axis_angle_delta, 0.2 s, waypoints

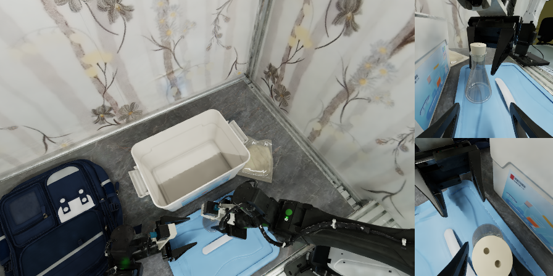R 238 -92 92, 39 59 -71, 82 -57 -2, 44. L 251 -6 72, -18 -98 -11, -98 18 5, 70. Camera 145 -9 787, 44 -24 -87, -48 -88 0

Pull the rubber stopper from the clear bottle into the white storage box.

right position: 0.8 0.4 3.2; rotation: 0.62 -0.79 0.00 2.4; gripper: 4.4
left position: 0.7 -3.0 -0.2; rotation: -0.38 -0.59 0.71 2.7; gripper: 7.0
